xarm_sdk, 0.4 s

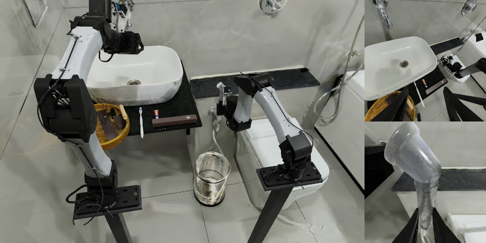R 540 -229 -84, 97 -1 -23, -1 -100 1, 26. L 381 181 339, 66 -45 -61, -45 -88 16, 67. Camera -445 141 773, 71 -11 -70, -16 -99 0
right.set_servo_cartesian([540.1, -228.7, -84.1, 178.4, -76.4, 1.2])
right.set_gripper_position(233)
left.set_servo_cartesian([380.9, 181.4, 339.3, 165.4, -51.3, -15.9])
left.set_gripper_position(601)

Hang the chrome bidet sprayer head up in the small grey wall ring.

right.set_servo_cartesian([562.4, -228.5, -97.5, 179.2, -78.1, 0.6])
right.set_gripper_position(0)
left.set_servo_cartesian([381.0, 181.3, 339.2, 165.4, -51.2, -15.9])
left.set_gripper_position(610)
